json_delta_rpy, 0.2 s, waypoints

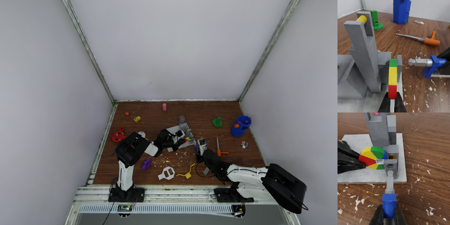R 252 -124 68, 81 29 -51, 31 -95 -6, 15. L 315 -39 62, 30 -89 -34, -94 -33 3, 8. Camera -130 49 910, 64 2 -77, 0 -100 -2

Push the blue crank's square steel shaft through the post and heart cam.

{"right": {"rotation": {"roll": 0.0, "pitch": 0.1, "yaw": 0.1}, "grip": 0.00}, "left": {"position": {"x": 3.8, "y": -9.5, "z": 4.2}, "rotation": {"roll": -1.0, "pitch": -1.1, "yaw": -0.4}, "grip": 0.00}}
